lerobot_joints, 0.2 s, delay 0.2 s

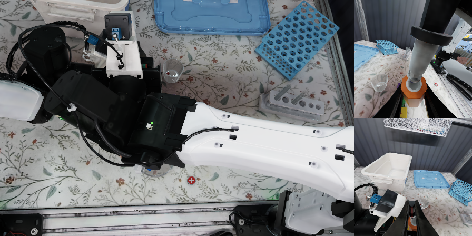R joints 70 97 76 -25 68 37, 287 17 253, 95 -8 -29, -5 -99 11, 12. L joints -26 108 39 57 69 -4, 274 0 141, -8 -99 -7, -96 6 27, 36. Camera -1 3 694, 34 -12 -93, -4 -99 11
{"right_j1.pos": 69.9, "right_j2.pos": 97.3, "right_j3.pos": 75.9, "right_j4.pos": -24.7, "right_j5.pos": 67.9, "right_j6.pos": 37.4, "right_grip.pos": 13, "left_j1.pos": -25.6, "left_j2.pos": 108.3, "left_j3.pos": 39.0, "left_j4.pos": 56.6, "left_j5.pos": 68.9, "left_j6.pos": -3.7, "left_grip.pos": 39}

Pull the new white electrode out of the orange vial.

{"right_j1.pos": 69.9, "right_j2.pos": 96.9, "right_j3.pos": 78.6, "right_j4.pos": -29.2, "right_j5.pos": 69.1, "right_j6.pos": 38.2, "right_grip.pos": 0, "left_j1.pos": -25.7, "left_j2.pos": 108.1, "left_j3.pos": 39.1, "left_j4.pos": 56.0, "left_j5.pos": 69.5, "left_j6.pos": -3.3, "left_grip.pos": 0}
